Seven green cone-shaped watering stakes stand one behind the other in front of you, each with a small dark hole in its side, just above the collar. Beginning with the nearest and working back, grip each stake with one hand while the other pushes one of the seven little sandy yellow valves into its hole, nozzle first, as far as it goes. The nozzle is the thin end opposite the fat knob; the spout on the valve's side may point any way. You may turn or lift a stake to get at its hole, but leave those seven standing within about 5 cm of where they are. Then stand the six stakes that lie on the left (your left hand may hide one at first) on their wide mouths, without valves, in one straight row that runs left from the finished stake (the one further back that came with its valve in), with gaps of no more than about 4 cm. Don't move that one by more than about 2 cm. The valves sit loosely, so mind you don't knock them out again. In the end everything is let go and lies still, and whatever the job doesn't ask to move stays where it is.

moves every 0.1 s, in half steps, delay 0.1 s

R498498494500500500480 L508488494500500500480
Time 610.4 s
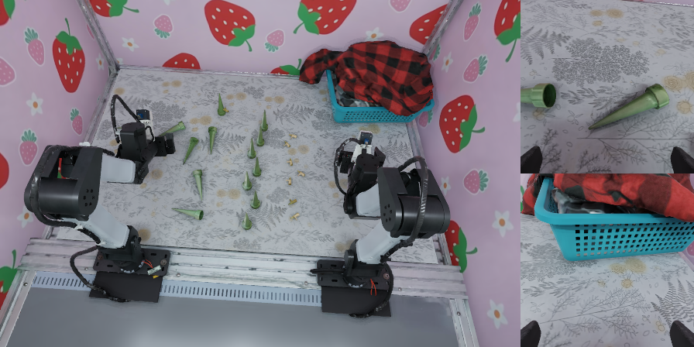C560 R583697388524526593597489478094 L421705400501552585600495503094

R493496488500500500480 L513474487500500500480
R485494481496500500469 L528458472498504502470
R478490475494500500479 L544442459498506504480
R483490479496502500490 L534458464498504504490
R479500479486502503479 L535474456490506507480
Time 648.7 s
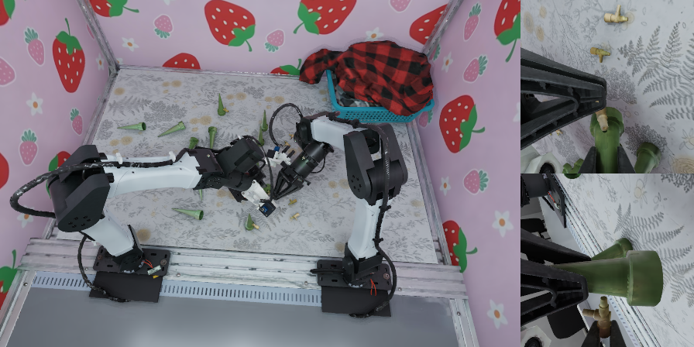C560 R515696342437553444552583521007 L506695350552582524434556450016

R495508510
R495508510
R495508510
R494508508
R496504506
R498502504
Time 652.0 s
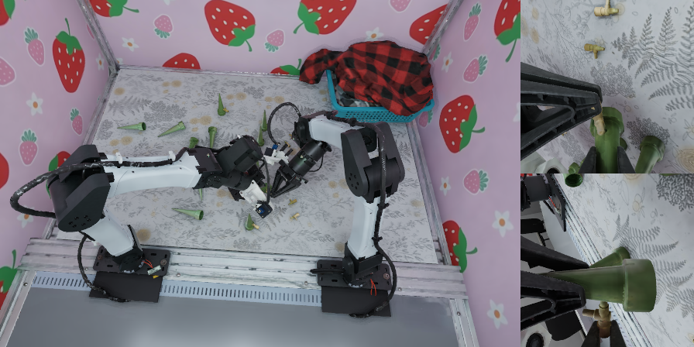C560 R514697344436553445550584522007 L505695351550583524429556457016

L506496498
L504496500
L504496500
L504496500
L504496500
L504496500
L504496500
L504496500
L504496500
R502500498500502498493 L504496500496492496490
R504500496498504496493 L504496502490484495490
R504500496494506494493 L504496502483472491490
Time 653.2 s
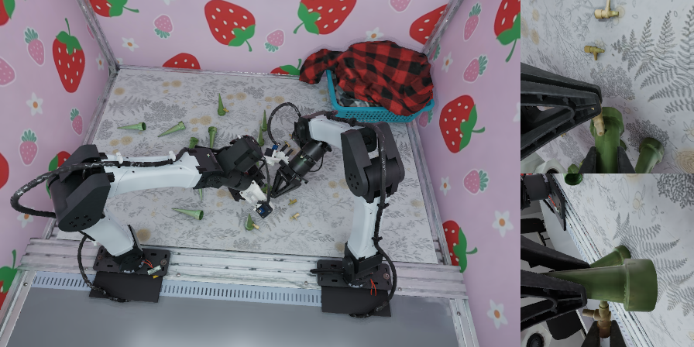C560 R514697344436553445551583522007 L505695351551583524430555454016

R504500496491508490493 L504496502477464487490
R502500496498504496493 L502494502479468489490
R502500496504498502493 L502494502483474491490
R502500496506496506493 L502494502504502500490
R502500498506496506493 L502494502520528507490
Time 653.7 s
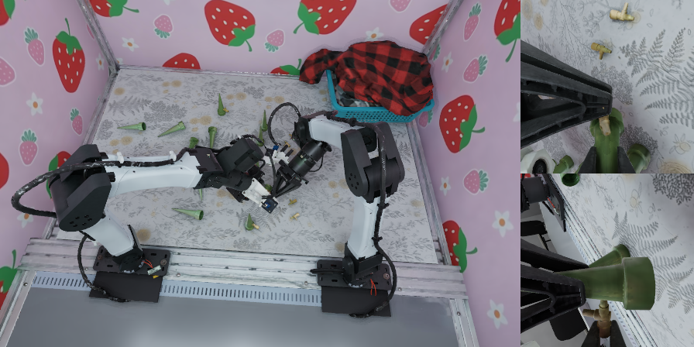C560 R514697344436554445552583520007 L505696351551583523441553439016

R502500498500502500493 L502494502527540510490
R500500498494506494493 L502494502529542510490
R500500498492510492493 L502494502512516503490
R500500500489512491493 L502494502498492496490
R500500500496506496493 L502494504492484494490
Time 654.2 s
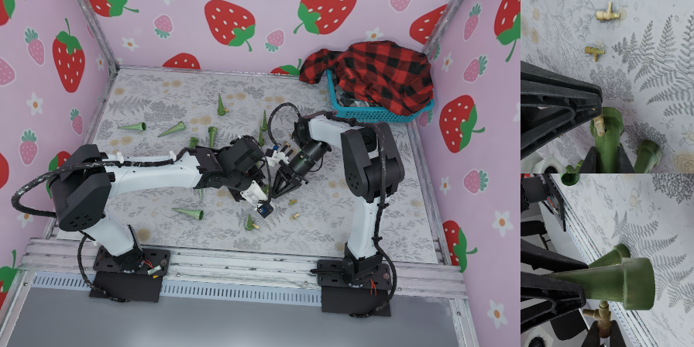C560 R514697343436554444554582517007 L505696351551583523431555453016

R500500500502500502493 L502494504492484494490
R500500500504498504493 L502494504496490496490
L502494504500494498490
L502494504
L502494504
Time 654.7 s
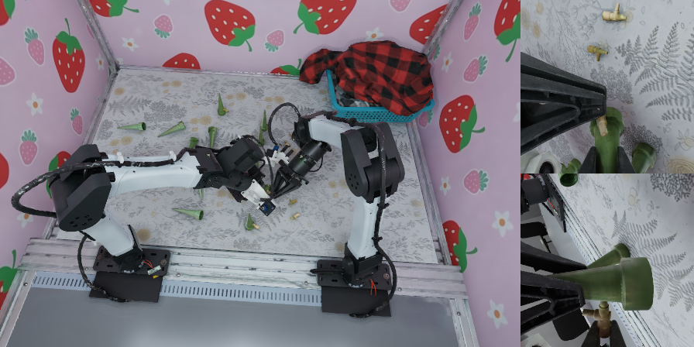C560 R514697343436554444554582517007 L505696351551583523435554447016

L502494504
L502494504
L502494504
L500496504
L498496504
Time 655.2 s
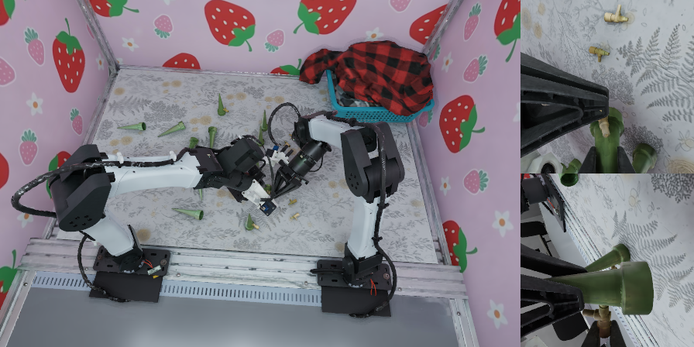C560 R514697344436554445553583519007 L506695350551583523435555447016

L498498506
L498498506
L498498506
L498498504
R498500502 L498498504
R496502504498496500493 L498498504
R494502508496494498493 L498498504
R493502510496492498493 L498498504
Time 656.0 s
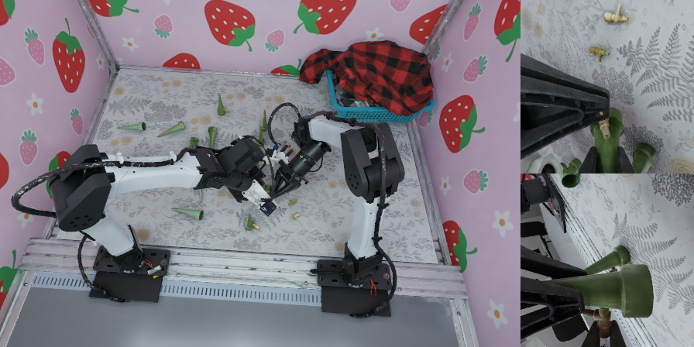C560 R514697344436553445552583520007 L506695351551583524435555447016

R492504508494492498493
R494504504496492498493
R496504502496494498493 L504498496
R496504502 L504498496
R500502498 L504498496
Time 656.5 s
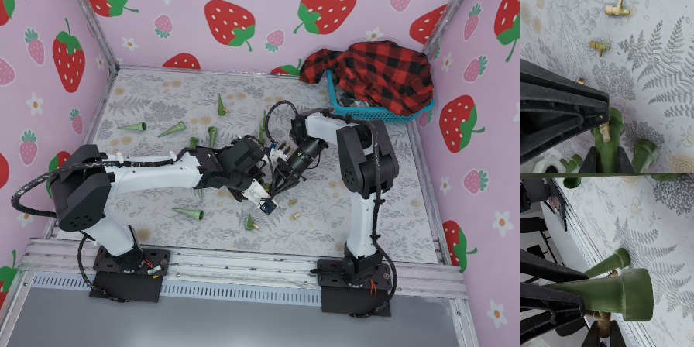C560 R513697345437552442552583519007 L505695351550583525435555447016

R504500494 L504498496
R504502494 L504498496
R504502496 L504498496
R502502496 L502498498
R502502496
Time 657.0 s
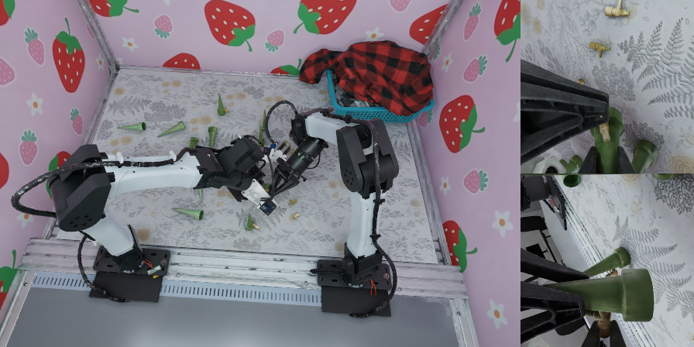C560 R513697345438552442552583520007 L505695351550583525435555447016

R502502496
R502502496
hold
hold
hold
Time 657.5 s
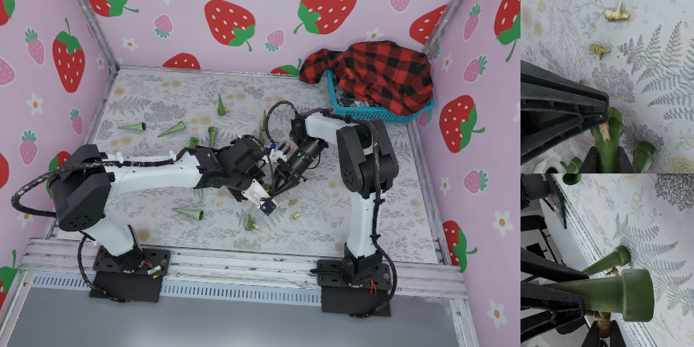C560 R513697345438552442552583520007 L506695351551583523435555447016

hold
R500502500500500498514
R500502500
R502500500500500498513
R504500502 L494504500
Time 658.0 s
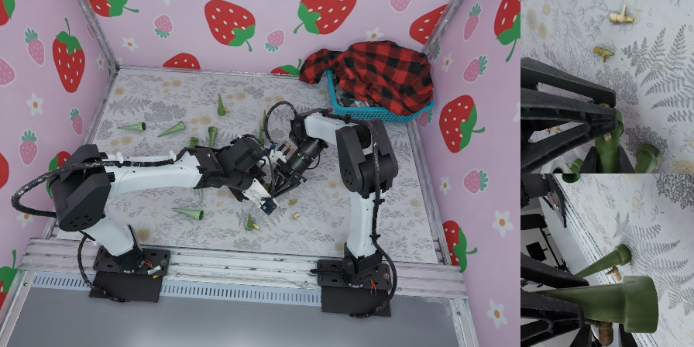C560 R513697344439552441552583520021 L507694351553582524436556447016

R514492507 L492504498
R523486511 L492506498
R537474524 L492506498
R550464535502502498500 L492506498
R553468553511502489500 L488504497496496506490
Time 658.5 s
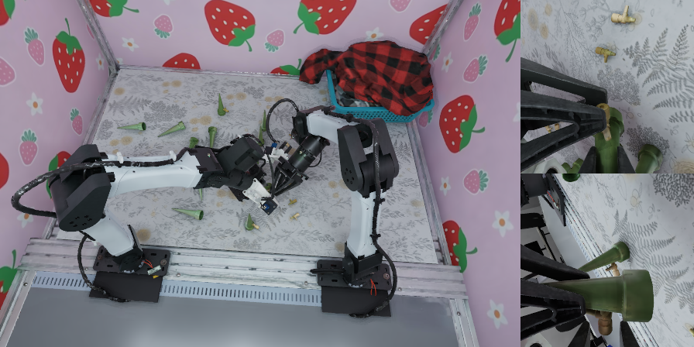C560 R517695348438553442552583521022 L507694351552582524436556447016

R552472559519502483500 L484502493494494508490
R544484566527502474500 L481502491491486515490
R540492570530504470500 L483498491487480517490
R536502574532508466500 L485504491481474523490
R535508582536512466500 L479520489478468529490
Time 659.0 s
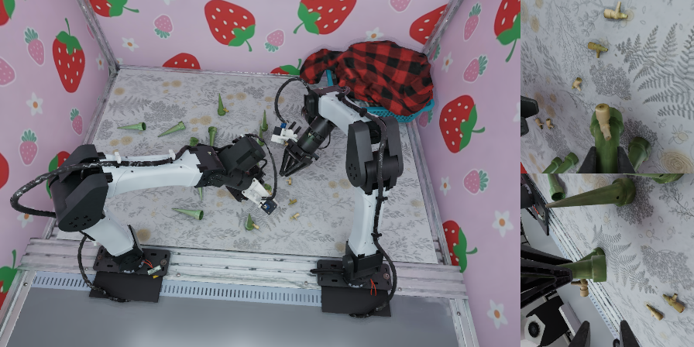C560 R523691361446569453561571535022 L505692350547585524437551441016

R531512586540512466500 L473540488472466538490
R529512590542514467500 L469554484470464542490
R526512593544514467500 L467554486468462542490
R526512595546514467500 L469550486470462542490
R522512595548512467500 L469548486470462542490
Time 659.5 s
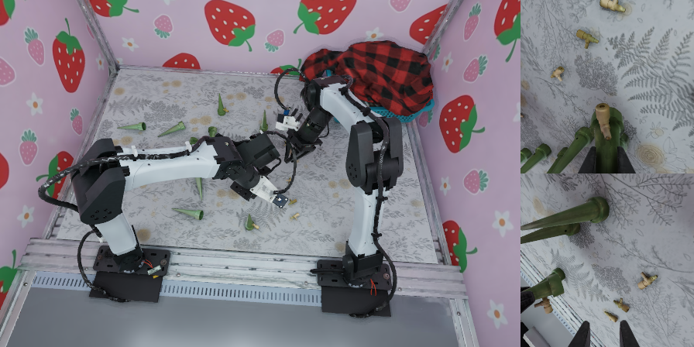C560 R527695374460587472574549545022 L504695350527595518444530423016

R518512595550512469500 L469548484471462544490
R516510595552512469500 L467548482471464544490
R516510597554514469500 L467548482471464544490
R516510593550512473500 L465556480474472538490
R515512589545512477500 L467562480478478531490
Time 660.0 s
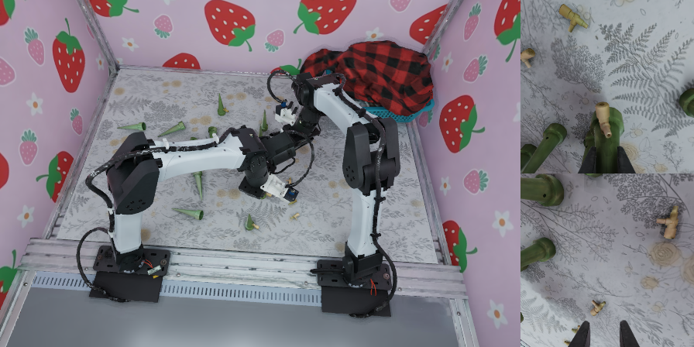C560 R529699385476597492581525553022 L504699350509599509456512411016

R515514585535512486500 L467562480483486525490
R513522581526512492500 L473558484487490519490
R510528570516510497500 L477546487489494515490
R508522564516508499500 L477540487491496515490
R507512554516508501500 L477540485491496515490
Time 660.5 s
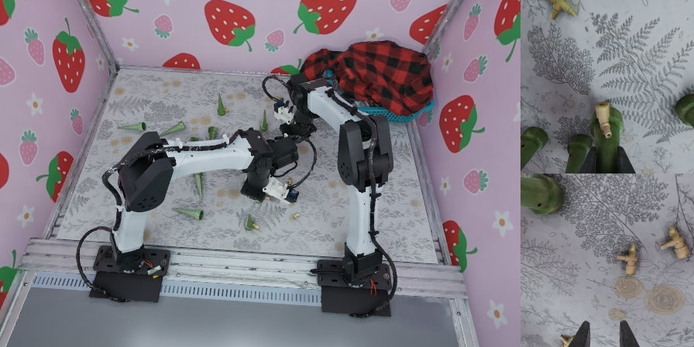C560 R530707395484599502583512554022 L503703349503600505461506408016

R509506548518508501500 L477540485489496515490
R509506544516508503500 L475540487489496515490
R508512538514508501500 L475540485489498515490
R510510531512508501500 L477534485491498513516
R512506525510508501500 L483522489494500508516
